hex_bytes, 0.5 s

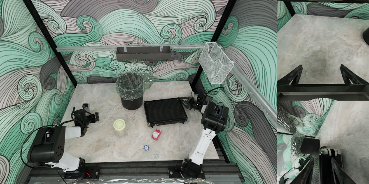R 334 804 603, -76 19 62, 30 95 7, 45. L -374 817 489, -5 57 82, 100 -4 9, 96. Camera 868, -1 76 65, 100 2 0

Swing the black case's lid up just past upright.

70C9D683770281F9DD869800800800800800800000
